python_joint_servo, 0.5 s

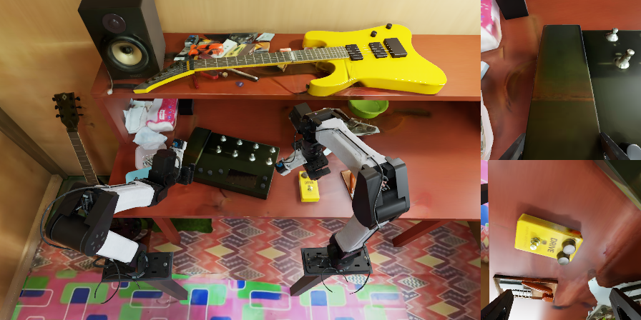R joints 18 93 74 -71 9 -90, 277 -241 132, 5 -15 -99, 95 31 0, 94. L joints -23 84 26 18 -3 -3, 336 181 62, 73 -24 -64, -31 -95 0, 68. Camera -184 -4 958, 51 -1 -86, -3 -100 0
right.servo_j([0.322, 1.625, 1.295, -1.246, 0.155, -1.564])
right.gripper.move(0.094)
left.servo_j([-0.396, 1.467, 0.450, 0.321, -0.061, -0.056])
left.gripper.move(0.068)

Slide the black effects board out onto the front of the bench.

right.servo_j([0.322, 1.625, 1.295, -1.245, 0.155, -1.564])
left.servo_j([-0.435, 1.383, 0.379, 0.319, 0.046, 0.035])
left.gripper.move(0.027)
